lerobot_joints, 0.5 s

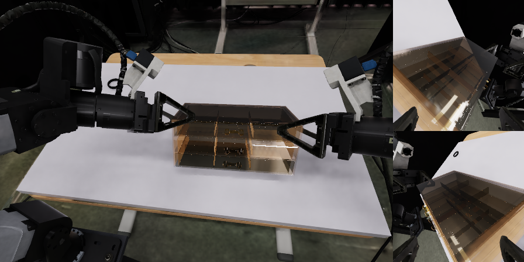R joints 22 62 25 6 -42 19, 235 -94 167, 34 86 -38, 61 -51 -61, 93. L joints -17 60 30 -8 46 -22, 233 115 174, 32 -84 -43, -45 -54 71, 93. Camera -19 17 483, 58 16 -80, 16 -98 -8
{"right_j1.pos": 21.8, "right_j2.pos": 62.3, "right_j3.pos": 24.9, "right_j4.pos": 6.4, "right_j5.pos": -42.5, "right_j6.pos": 18.9, "right_grip.pos": 100, "left_j1.pos": -16.6, "left_j2.pos": 59.8, "left_j3.pos": 29.5, "left_j4.pos": -8.3, "left_j5.pos": 45.7, "left_j6.pos": -22.4, "left_grip.pos": 100}

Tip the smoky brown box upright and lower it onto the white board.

{"right_j1.pos": 28.5, "right_j2.pos": 54.8, "right_j3.pos": 17.2, "right_j4.pos": 14.5, "right_j5.pos": -45.0, "right_j6.pos": 22.9, "right_grip.pos": 100, "left_j1.pos": -22.8, "left_j2.pos": 51.4, "left_j3.pos": 21.3, "left_j4.pos": 0.1, "left_j5.pos": 48.2, "left_j6.pos": -26.4, "left_grip.pos": 100}
